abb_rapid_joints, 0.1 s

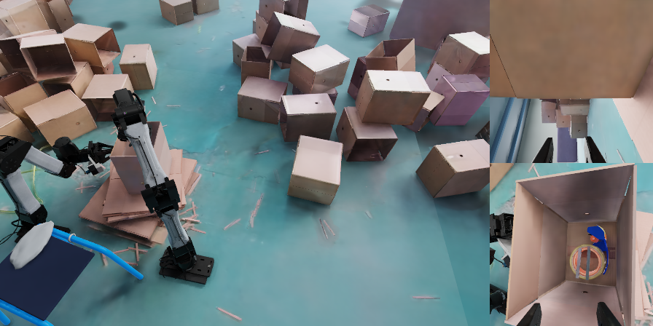R joints 39 97 131 -90 -2 28, 277 -77 367, 40 38 -83, 27 -92 -29, 47. L joints -5 101 31 70 58 90, 358 131 172, 44 -90 0, 0 0 -100, 28. Camera -362 -605 1079, 64 13 -76, 20 -98 1
T_ROB_R: MoveAbsJ [39.3,97.4,130.8,-89.8,-2.2,27.9], vmax, fine, tool0;
T_ROB_R: g_MoveTo 47.4;
T_ROB_L: MoveAbsJ [-5.5,100.7,31.1,69.7,58.4,89.8], vmax, fine, tool0;
T_ROB_L: g_MoveTo 28.2;

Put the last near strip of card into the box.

T_ROB_R: MoveAbsJ [38.5,94.4,128.4,-89.4,-2.6,27.1], vmax, fine, tool0;
T_ROB_R: g_MoveTo 47.6;
T_ROB_L: g_MoveTo 28.4;
